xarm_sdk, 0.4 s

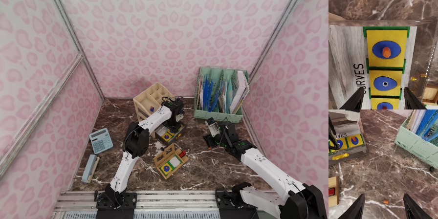R 301 -198 152, 67 23 -71, 41 -91 9, 64. L 386 10 80, 8 -8 -99, -68 -73 0, 61. Camera -117 55 887, 64 1 -77, 0 -100 -1
right.set_servo_cartesian([301.1, -198.3, 152.3, 172.6, -44.6, 29.8])
right.set_gripper_position(563)
left.set_servo_cartesian([386.4, 10.5, 79.7, 179.7, -6.4, -42.8])
left.set_gripper_position(543)

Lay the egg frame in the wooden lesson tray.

right.set_servo_cartesian([301.0, -198.4, 152.1, 172.6, -44.5, 29.7])
right.set_gripper_position(567)
left.set_servo_cartesian([387.1, 8.2, 63.8, 179.4, -6.6, -43.3])
left.set_gripper_position(549)
